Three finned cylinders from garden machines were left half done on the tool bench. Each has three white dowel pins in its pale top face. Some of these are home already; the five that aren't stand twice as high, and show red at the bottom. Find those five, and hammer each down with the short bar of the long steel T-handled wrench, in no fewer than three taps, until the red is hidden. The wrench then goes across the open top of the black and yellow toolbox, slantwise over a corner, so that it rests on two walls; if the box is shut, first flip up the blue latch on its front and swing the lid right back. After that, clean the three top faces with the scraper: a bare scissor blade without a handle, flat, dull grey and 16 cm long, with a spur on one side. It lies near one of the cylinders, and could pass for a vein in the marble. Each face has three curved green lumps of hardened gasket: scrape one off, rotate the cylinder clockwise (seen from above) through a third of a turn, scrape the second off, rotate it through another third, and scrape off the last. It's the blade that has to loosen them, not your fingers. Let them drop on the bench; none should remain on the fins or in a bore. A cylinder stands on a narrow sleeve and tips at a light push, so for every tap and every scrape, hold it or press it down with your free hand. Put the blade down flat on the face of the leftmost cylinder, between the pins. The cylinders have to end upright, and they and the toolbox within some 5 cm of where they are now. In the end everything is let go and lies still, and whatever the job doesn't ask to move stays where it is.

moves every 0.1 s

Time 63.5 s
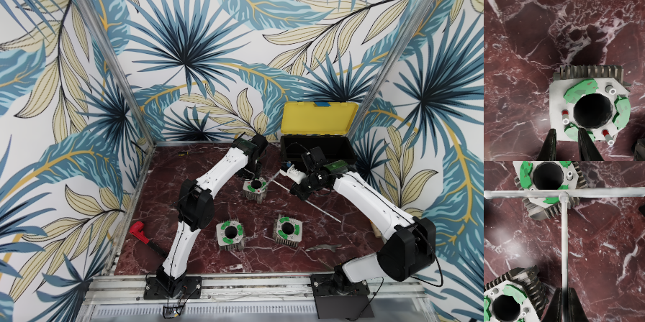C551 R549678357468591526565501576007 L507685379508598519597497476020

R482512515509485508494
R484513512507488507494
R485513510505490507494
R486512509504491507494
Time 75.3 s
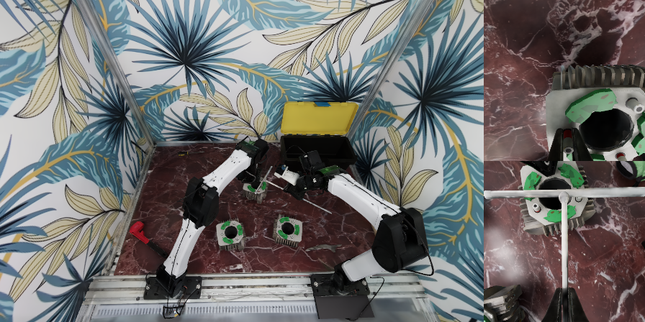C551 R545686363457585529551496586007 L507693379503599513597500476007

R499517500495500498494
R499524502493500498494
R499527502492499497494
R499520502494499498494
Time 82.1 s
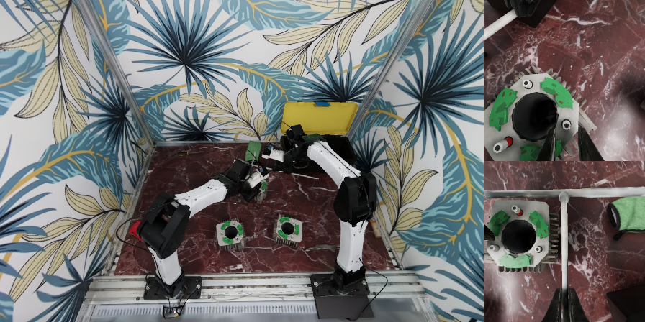C551 R535684389452586516523495597007 L516690366558575532552497414020

L511472506509502493500
L510473506509502493500
L510473506508502494500
L508475505507501494500
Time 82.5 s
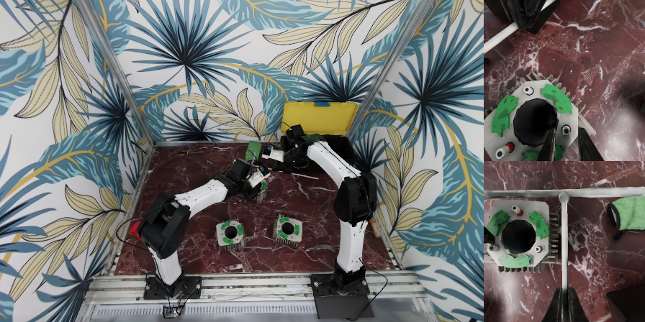C551 R535684389452586516523495597007 L517689367559573534551498414020

L506477504506501495500
L504481504505500496500
L502488503503500498500
L501496502
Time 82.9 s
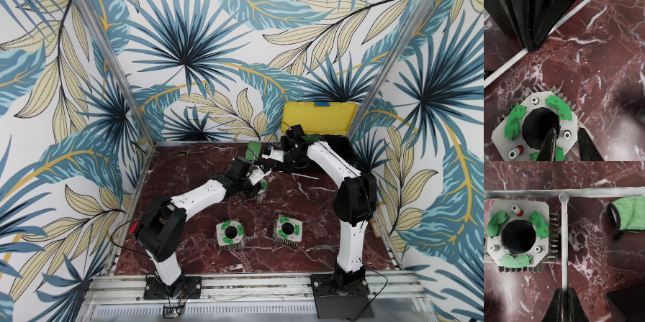C551 R535684389452586516523495597007 L519684368562569537550501414020

hold
hold
hold
hold
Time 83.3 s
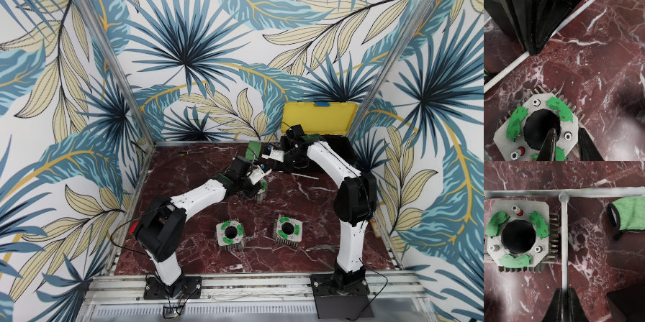C551 R535684389452586516523495597007 L519683368563568537550501413020

L499503499
R501500501 L500512499497500502500
R502500502 L500518500496500503500
R502500502 L500522500495500504500
R502500502 L500525500495500504500
L499525499495500504500
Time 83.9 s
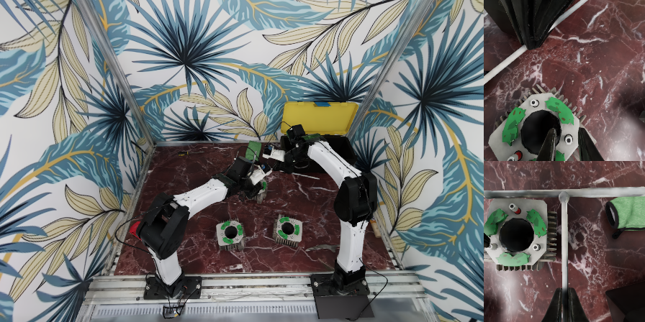C551 R535684390452586517524495597007 L519686369562570536550500413020

L498523498495500504500
L498521498495500503500
L498521498495500503500
L498521498495500503500
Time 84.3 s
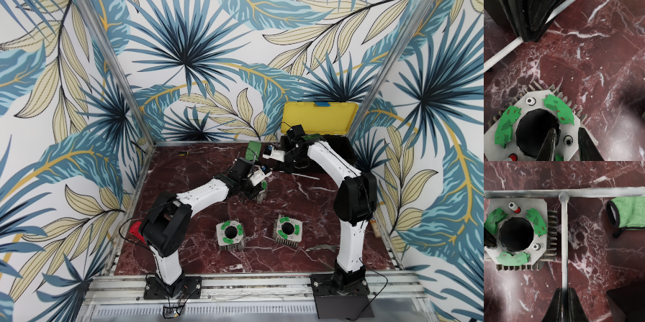C551 R536684390452586516524495597007 L519688369561571535550499413020

R499498501 L498521498495500504500
R499497501 L498518498496500503500
R499496502 L498515498497500503500
R499497501 L498513498497500502500
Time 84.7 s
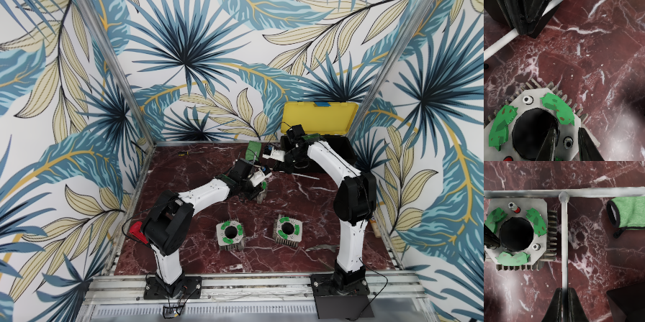C551 R536684390452586516524495597007 L519690369560572534550499413020

R499498501 L498513499497500502500
L498513498497500502500
L498513498497500502500
L498511498497500502500
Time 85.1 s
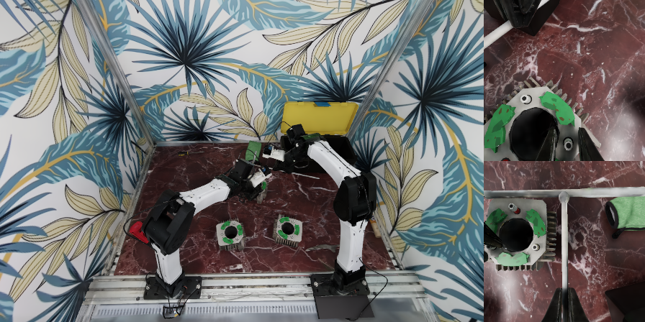C551 R535684390452586516524495597007 L519691369560573533550498413020

L498508499
L498505499
L499502499
hold
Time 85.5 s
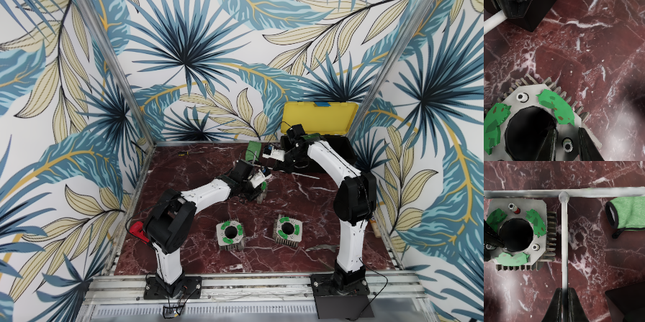C551 R535684390452586516524495597007 L519693368559574532550498413020

hold
L499501500500499500481
L499501500500499500481
L499502500500499501493
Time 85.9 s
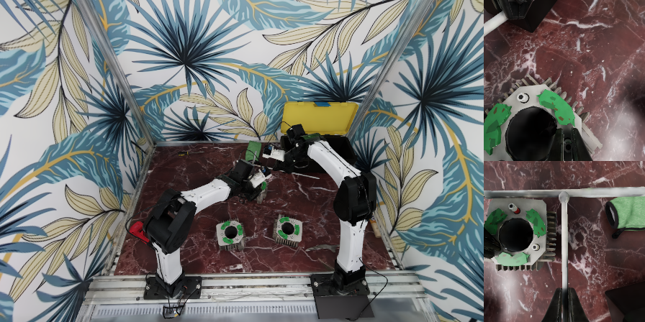C551 R535684390452586516524495597007 L519693368559574532550498413007

L499502499500499500494
L499501499499499500494
L499502499499500500494
L499502499
hold
R500514500497500500494
R500529500493500499494
R499528499493500499494
R500521498495500499494
R500495498501500501494
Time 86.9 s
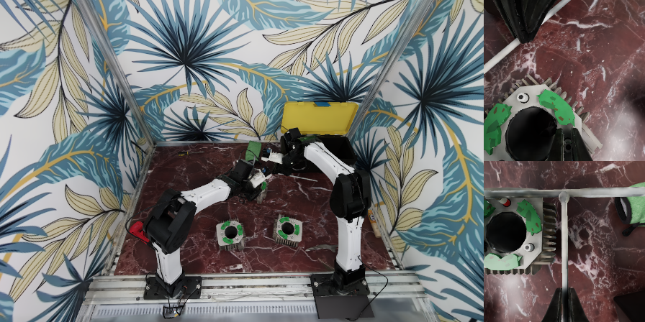C551 R535691390453588512524500597007 L519693368559574532550498413007

R500477498505500502494
R501476497505500502494
R501475497505500502494
R501491497501500501494
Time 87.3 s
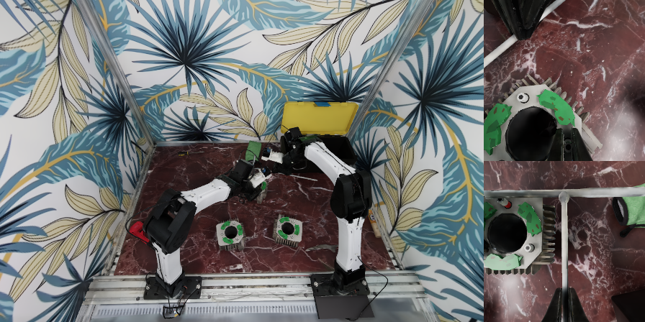C551 R535689390453587513524499597007 L519693368559574532550498413007

R500509497497500499494 L500501498
R500510497497500499494
R500509497497500499494
R501495497501500500494
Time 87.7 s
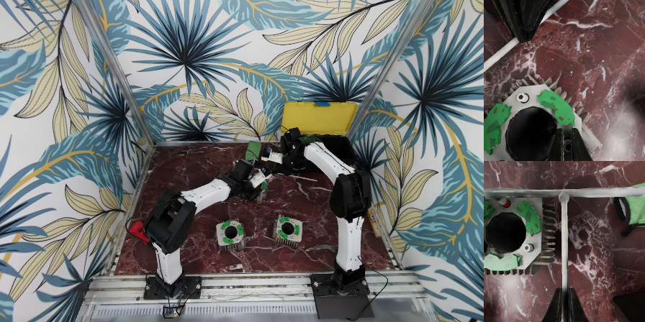C551 R535691390453588512524499597007 L519693368559574532550498413007

R501480497504501501494
R502479498504501501494
R502479498504501501494
R502491498501501501494
R501502497499501500494
R501509497497500499494
R501509497
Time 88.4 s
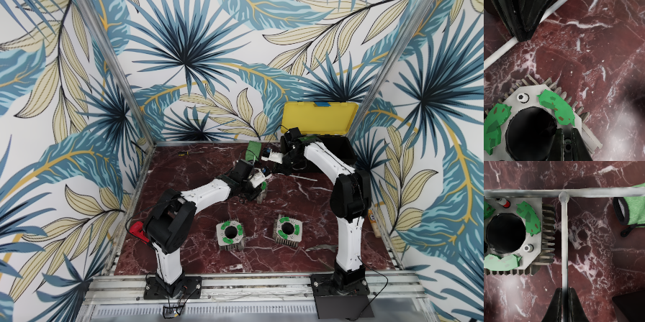C551 R535691391453587512524499597007 L519693368559574532550498413007

R501508497497501499494
R501500497499500500494
R501495497500500500494
R502491497501501500494
R501488497502500501494
R501485497
R501483497503500501494
R501480497504500501494
R501477497505500501494
R501476497505500502494
R502476497505501501494
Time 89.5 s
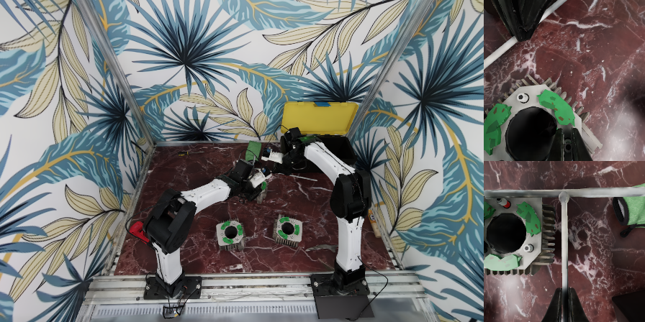C551 R535690391453587513524499597007 L519693368559574532550498413007

R502479497504501501494
R501482497503500501494
R502484497503501501494
R502484497503501501494
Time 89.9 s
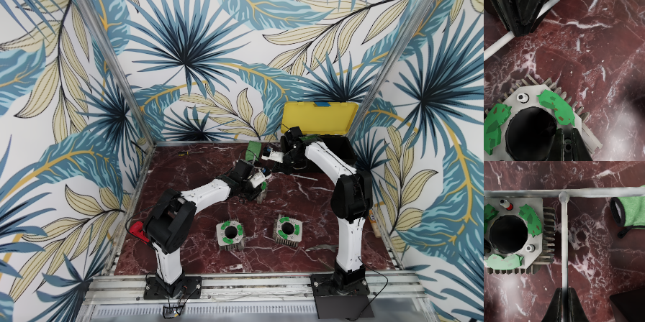C551 R535688391452587514524497597007 L519693368559574532550498413007

R501485497
R501490498
R501499498
R501505498
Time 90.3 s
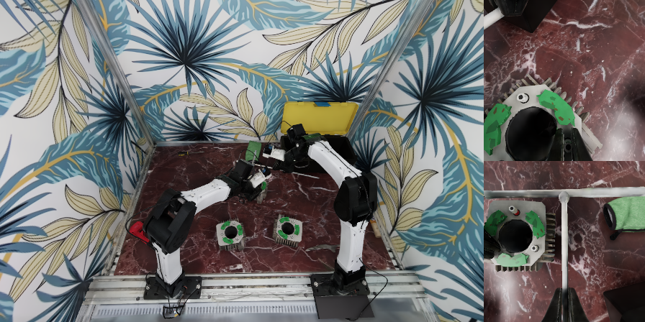C551 R535683390451586517524494597007 L519693368559574532550498413007

R500507499
R500504500
R500503501
R500503501
R500503501
R500503501
R500503501
R500503501
R500502501
R500502501
R500502501
R499502501
R499502500
R500502501
R500502501
R500502501
R499505500499499500494
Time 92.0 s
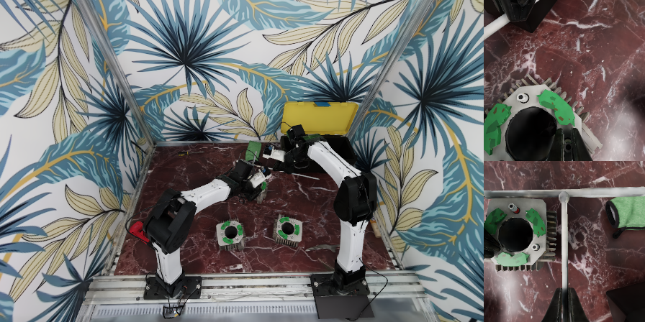C551 R536684390452586516524495597007 L519693368560574532550498413007

R499507500
R498520500495499498494
R499532499492499498494
R499528499493499498494
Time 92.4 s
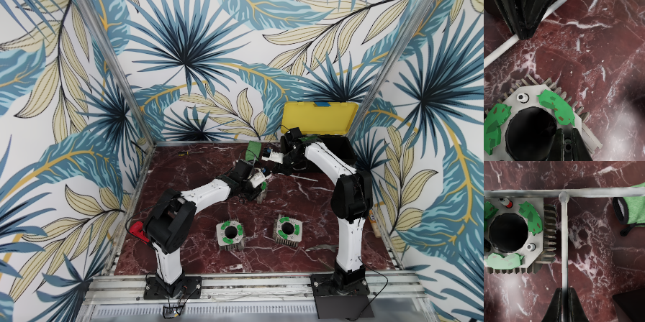C551 R535691390453587512524500597007 L519693368560574532550498413007

R500515499496499499494
R500489499502499500494
R501476500506500500494
R501476500506500500494
R501476500506500500494
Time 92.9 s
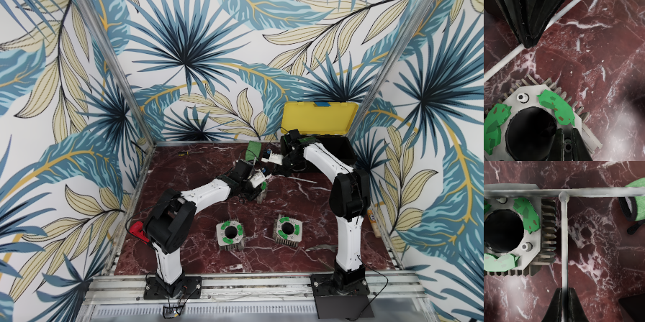C551 R536693390453588510525502597007 L519693368560574532550498413007

R501491499503499499494
R500506499499499499494
R500505499
R500505499
R500493499502499500494
R500480499505499501494
R500480499505499501494
R500479499505499501494
R500494499501499499494
R500509499498499498494
R500508499
R500508499
R500495499501499499494
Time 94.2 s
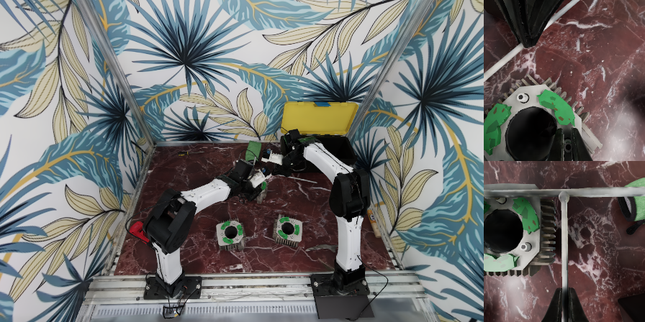C551 R535693390453588510525502597007 L519693368560574532550498413007

R500483499504499500494
R500482499504499500494
R500482499504499500494
R500497499501499499494
R500508499498499498494
R500511499498499498494
R501510499498499498494
R501510498498500498494
R501497498501500498494
R501485498504500499494
R501476498506499500494
R501467498508499501494
R501467498508499501494
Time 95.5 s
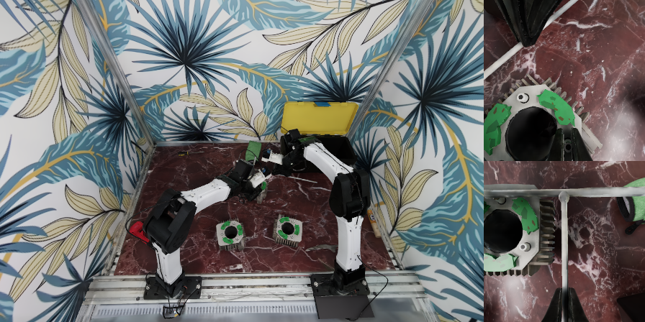C551 R536693390453588511525502597007 L519693368560574532550498413007

R500469498507499501494
R500475497506499501494
R500479497505499501494
R499480497504499501494
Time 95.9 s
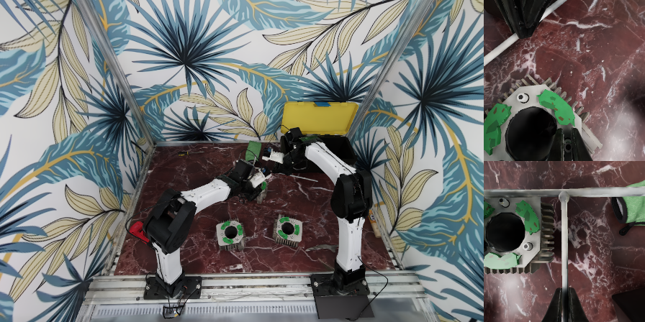C551 R536690391453587513525499597007 L519693368560574532550498413007

R499480497504499501494
R499482497504499501494
R499488497
R499495497
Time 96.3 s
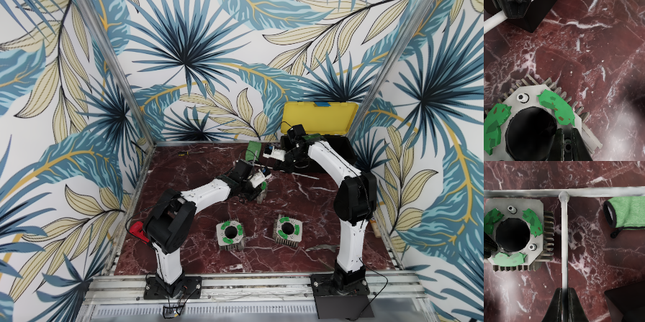C551 R536684391452586517525495597007 L519693368560574532550498413007

R499503498
R499506498
R500506499
R500506499
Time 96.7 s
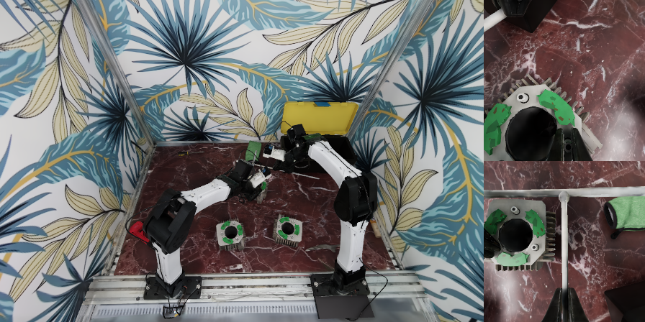C551 R536684390452586517524495597007 L519693368560574532550497413007

R500506500
R500506500
R500505500
R500504500
R500504501
R500503501
R500503501
R500503501
R500503501
R500503501
R500502501
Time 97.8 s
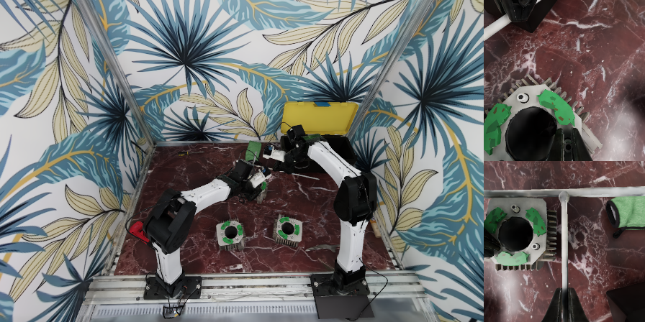C551 R536684390452586516524495597007 L519693368560574532550497413007

hold
hold
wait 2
L500500501501499500514
L500500501501499500514
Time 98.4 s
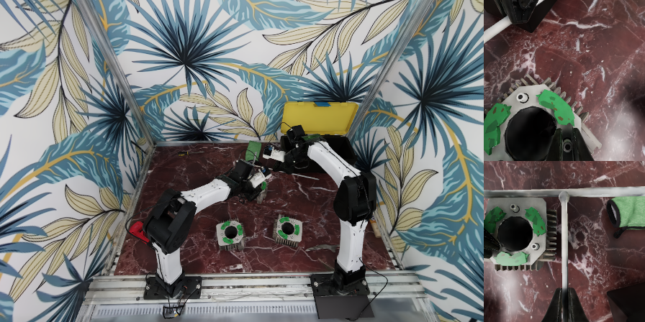C551 R536685390452586516524496597007 L519693368560574531549496413014

L499501501501500501512
L498501504502499502500
L498501505502499502500
L498501504502499502500
L498501504502499502500
L499501504502499502500
L498501504
L498501504
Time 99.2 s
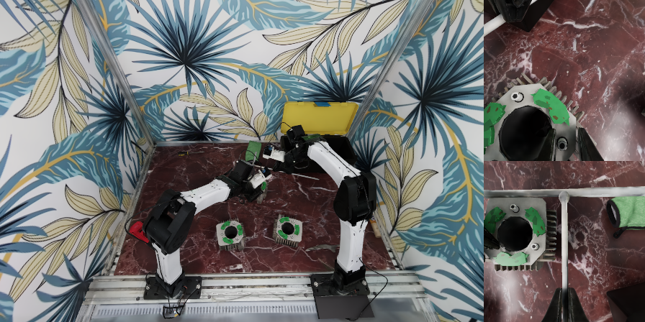C551 R536685390452586516524496597007 L520693367560574530549495413020

R503490502500501500494 L499487504505499499500
R505481504500503500494 L499472504507500497500
R516467511500508500494 L499458504510500495500
R525457515499512499494 L502443504513501491500
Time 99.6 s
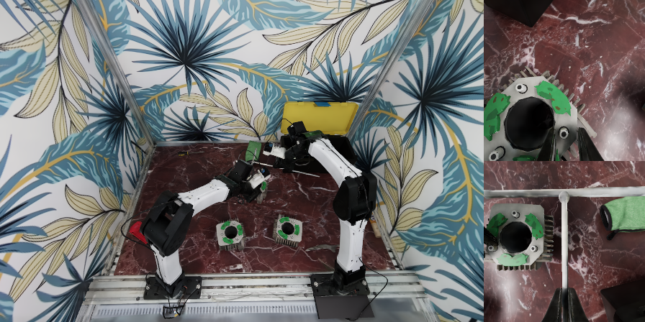C551 R536678392452585519526493596007 L517691366558575532551497414020

R539458520498518499494 L505434502514499489505
R548466521495522499494 L506431501515498487505
R550483517493523499494 L501443492510493489516
R546494516492523499494 L498457483504488490514
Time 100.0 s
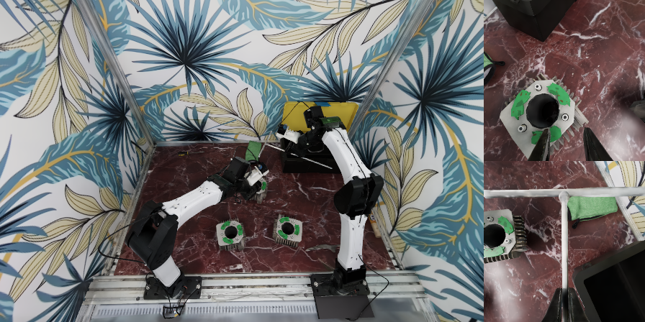C551 R550666402456584530544491589007 L514680364558572539556501417033

R535501510492519499494 L499468482501488492507
R533506513494518499494 L502472493502491492500
R532509514496518500494 L506473503505495491500
R531510515497517500494 L508474508506498491500
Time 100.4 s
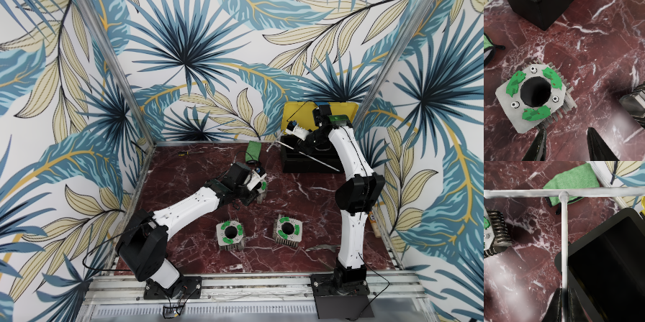C551 R560668406462586533558495581007 L512679358553574541563498422037

R526513515499515500494 L510473507507500491500
R522517513499512500494 L512470508508500490500
R516519510499510500494 L513469508508501490500
R512512509501508500494 L512470508508501490500
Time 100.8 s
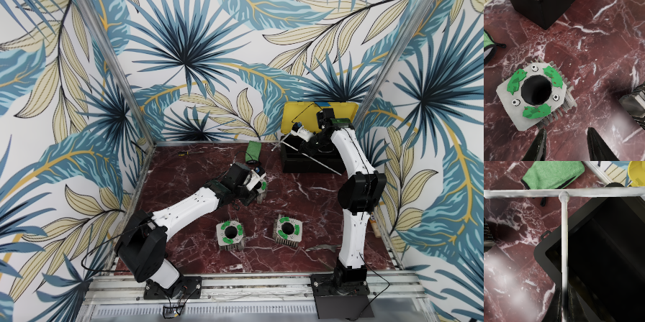C551 R566675408465588533566498575007 L512678358554573542564497423037

R509505509503507500494 L512474508508501491500
R509500509504506500494 L511479507507501493500
R510497508504506500494 L509486505505501495500
R510495507504506500494 L506491503502501497500
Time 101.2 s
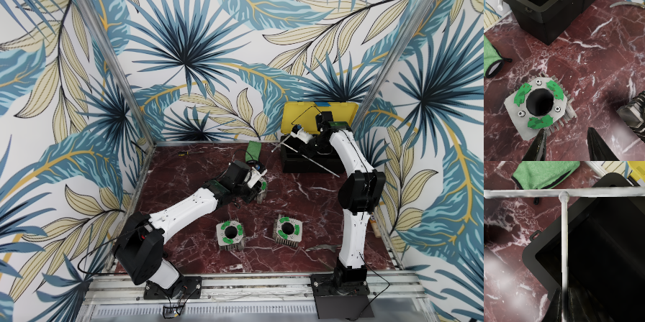C551 R567679410467588534568497573007 L514674360558568546563498423037

R510496506503506500494 L504495502
R509495504503505500494 L502497501
R508492503503504500494
R506491502503504500494 L499503500
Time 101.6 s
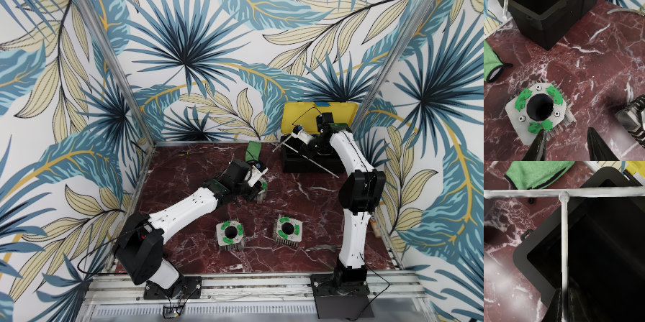C551 R568680411467588535569497572007 L515672360559566546563498422037

R505489502503504500494 L499503500
R505489501503503500494 L499503500
R505489501503503500494 L499503500
R504489500502503500494 L499503500
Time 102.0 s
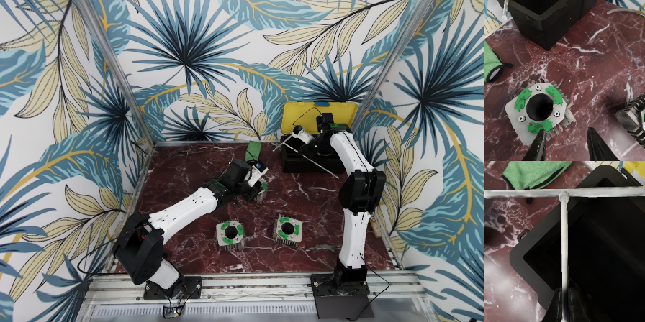C551 R569681411468588536571497571007 L515672360559566546563498422037

R503488500503502500494 L499503500
R502488500 L499503500
R501490500 L499503500
R500496500 L499503500
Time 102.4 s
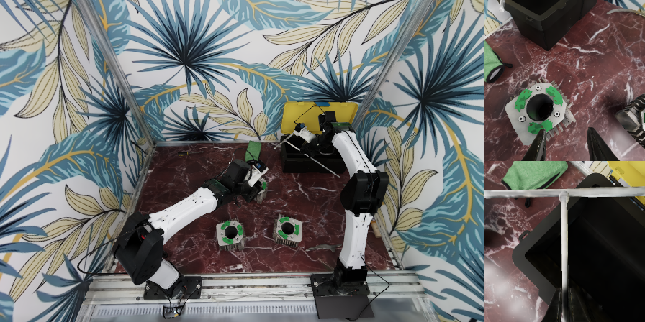C551 R570677411468587539572495570007 L515672361559566546563498422037

L499503500
R499504500 L499503499
R500504500 L499503499
R499504500 L499503500
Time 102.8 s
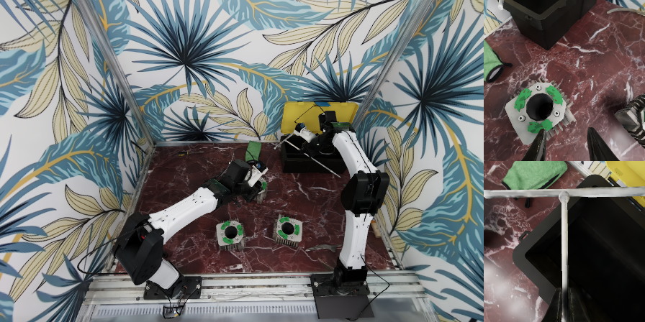C551 R570677411468586539572495569007 L515672360559566546563498422037

R499503500 L499502500
R500503500
R500503500
R500503500
R500503500
R500503500
R500503500
R499503500
R500503500
R500503500
R499503500
R499509499497500500494
R498515498496500500494
R498518498495499500494
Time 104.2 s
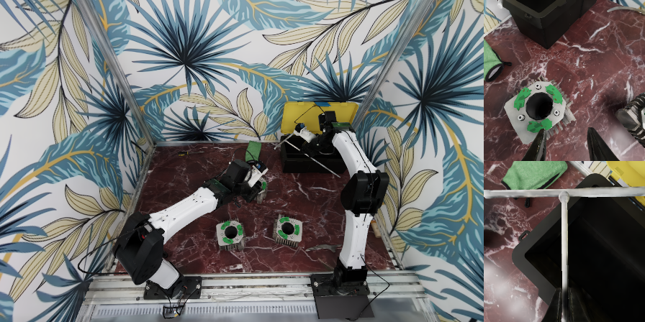C551 R570678411468587539572495570007 L515672360559567546563498422037

R497520497494499500494
R497519497495499500494
R498516497495500500494
R498514497496500500494
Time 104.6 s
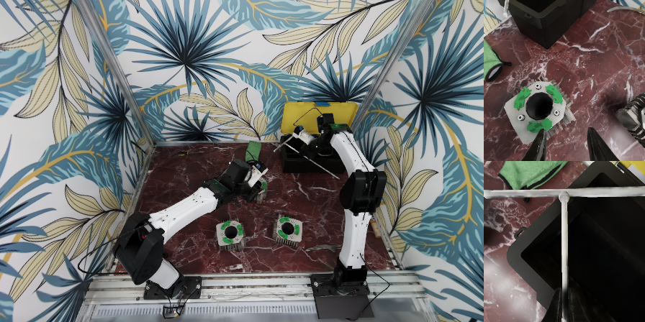C551 R570681411469588536572497570007 L515672360559567546563498422037

R498515498496500500494
R498517498495500500494
R499515498496500500494
R499513498496500500494
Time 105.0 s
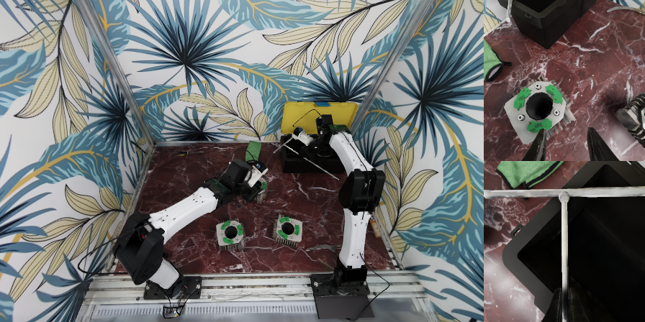C551 R570684411469589534572499570007 L515672360559567546563498422037

R499508498
R499507498
R499507498498500500518
R498507498498500500518
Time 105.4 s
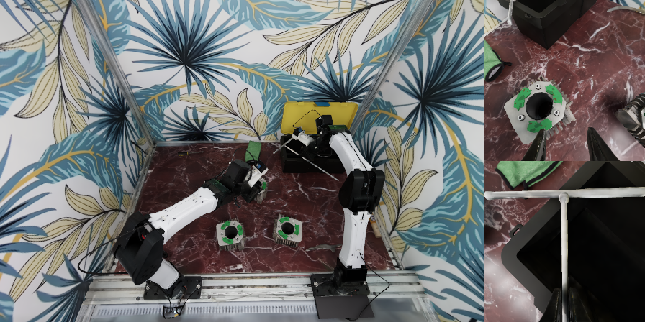C551 R570684411469589534572499570016 L515672360559567546563498422037

R499506498498500500514
R500506498
R500506498
R500506498
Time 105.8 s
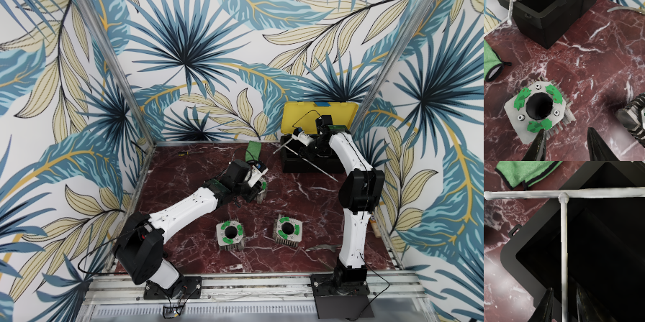C551 R570685411469589533572499570023 L515672360559567546563498422037

R500505498
R500503498
R500502498
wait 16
R500486498503500500500
R501472498506500500500
